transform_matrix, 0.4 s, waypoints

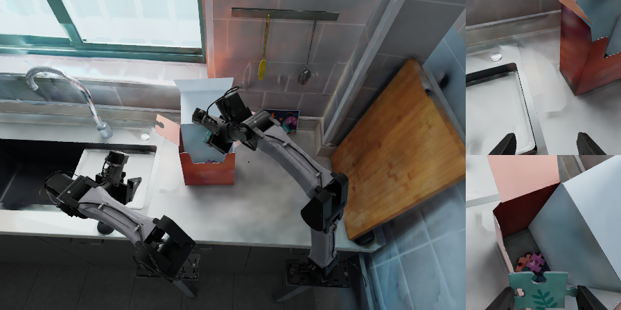R 351 118 264, 38 53 -76, 91 -36 20, 55. L 205 360 231, 77 -26 -58, -31 -95 1, 53. Camera -171 42 967, 54 1 -84, 5 -100 2
right matrix: 0.165 0.910 0.380 0.351 0.769 -0.360 0.528 0.118 0.617 0.205 -0.760 0.264; gripper: 0.055
left matrix: 0.553 -0.310 0.773 0.205 -0.174 -0.951 -0.257 0.360 0.815 0.008 -0.580 0.231; gripper: 0.053

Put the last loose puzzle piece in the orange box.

right matrix: 0.301 0.854 0.424 0.390 0.771 -0.480 0.419 0.137 0.561 0.201 -0.803 0.241; gripper: 0.048
left matrix: 0.552 -0.311 0.774 0.205 -0.172 -0.951 -0.258 0.360 0.816 0.009 -0.578 0.231
